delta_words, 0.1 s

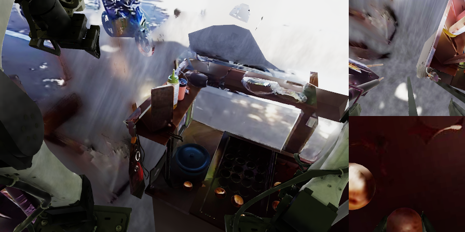R 467 804 381, 19 95 25, 80 0 -60, 33. L -224 244 473, 5 88 47, 99 -1 -10, 92. Camera 548, 2 69 73, 100 -3 0

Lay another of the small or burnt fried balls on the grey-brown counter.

R right 6 up 31 away 5 tipaway 0 close 1 L right 0
